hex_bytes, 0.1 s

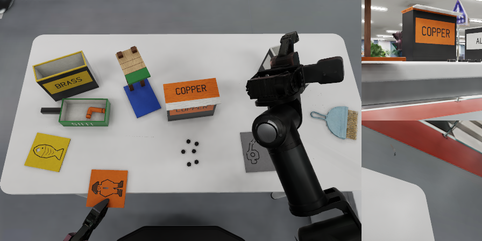R 341 629 441, 58 50 65, 29 62 -73, 94. L -220 843 69, 52 0 86, 1 100 0, 4. Camera 848, 1 93 37, 100 -1 0

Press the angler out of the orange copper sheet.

77380C7868667CC76D6DC7F576380880480D807FFF
